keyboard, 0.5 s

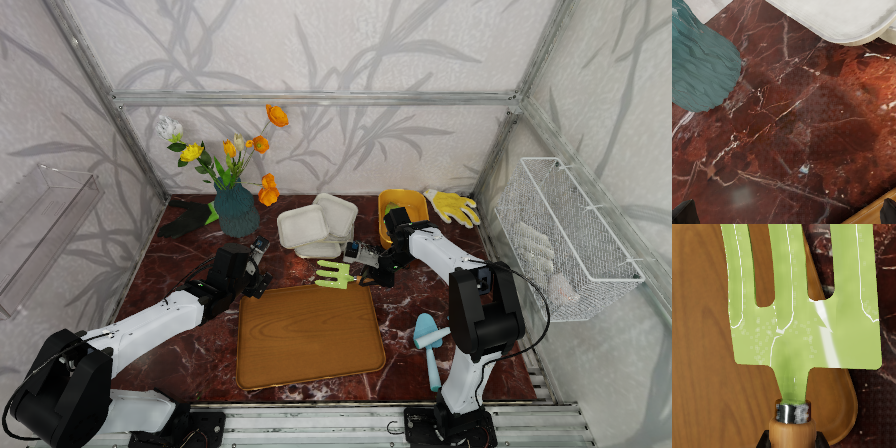R 79 771 457, -56 83 0, 14 9 99, 21. L -228 740 479, 5 64 77, 84 39 -38, 92. Camera 864, 0 76 65, 100 0 0

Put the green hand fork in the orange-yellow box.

R> d34 r6 w39 e15 x21 L> d39 r17 w12 k6 e12 j6 x22
